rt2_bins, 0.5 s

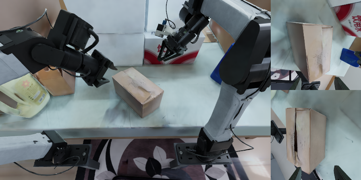R 332 -136 221, -10 59 -80, 61 -61 -51, 52. L 232 76 233, 42 -48 -77, 51 -58 64, 52. Camera -87 -17 557, 60 0 -80, -1 -100 -1

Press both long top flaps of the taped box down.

0 110 168 109 126 144 128 255 153 106 110 130 130 129 255
